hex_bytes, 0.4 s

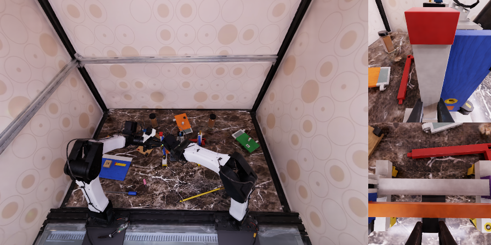R -29 785 426, -2 88 47, 100 1 1, 20. L -143 753 480, 97 26 1, 1 0 -100, 20. Camera 885, -1 77 64, 100 1 0

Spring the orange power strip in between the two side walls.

8007F47FE7E18017F7FFF80B8048137EE807807FFF
